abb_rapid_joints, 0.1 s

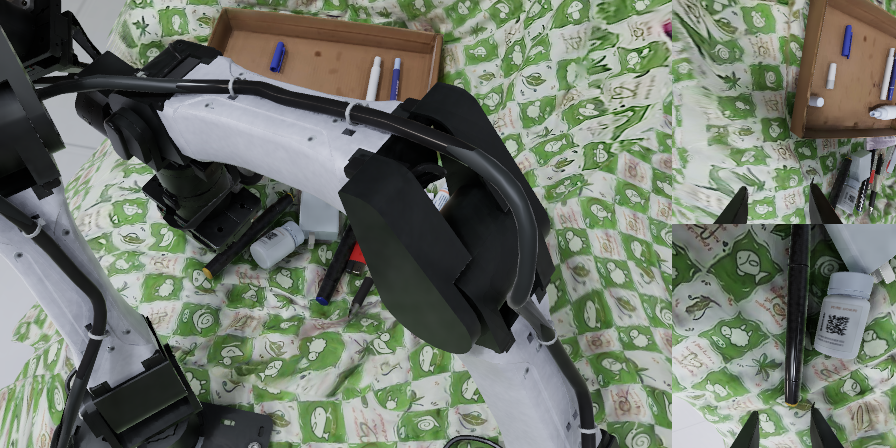R joints 64 123 102 -65 6 90, 201 193 88, 11 3 -99, -43 -90 -7, 29. L joints 43 112 95 -73 35 30, 337 372 153, 38 -41 -83, 12 -87 49, 35. Camera -118 -2 713, 49 10 -87, 20 -98 0
T_ROB_R: MoveAbsJ [64.1,122.7,101.9,-65.3,5.6,90.2], vmax, fine, tool0;
T_ROB_R: g_MoveTo 29.0;
T_ROB_L: MoveAbsJ [42.7,112.2,95.1,-73.3,34.8,30.3], vmax, fine, tool0;
T_ROB_L: g_MoveTo 35.4;

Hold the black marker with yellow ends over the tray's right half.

T_ROB_R: MoveAbsJ [63.9,123.6,101.2,-65.2,5.6,91.2], vmax, fine, tool0;
T_ROB_R: g_MoveTo 30.2;
T_ROB_L: MoveAbsJ [43.6,110.6,96.7,-74.1,36.9,30.2], vmax, fine, tool0;
T_ROB_L: g_MoveTo 35.8;
